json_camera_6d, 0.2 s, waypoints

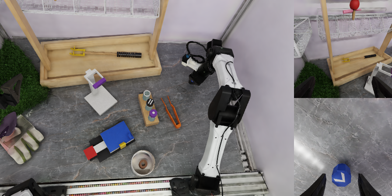R 238 -98 994, -27 29 92, 64 -66 40, 54. L -415 -66 557, 17 -79 59, 97 22 2, 90. Camera 865, 11 -43 -90
{"right": {"position": [0.238, -0.098, 0.994], "rotation": [-0.718, -0.696, 0.013, 0.643, -0.656, 0.396], "gripper": 0.054}, "left": {"position": [-0.415, -0.066, 0.557], "rotation": [0.152, -0.571, -0.807, 0.974, 0.224, 0.025], "gripper": 0.090}}

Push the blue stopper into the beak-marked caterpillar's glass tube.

{"right": {"position": [0.237, -0.096, 0.999], "rotation": [-0.718, -0.696, 0.006, 0.645, -0.662, 0.382], "gripper": 0.054}, "left": {"position": [-0.415, -0.066, 0.557], "rotation": [0.152, -0.570, -0.807, 0.974, 0.224, 0.025], "gripper": 0.090}}
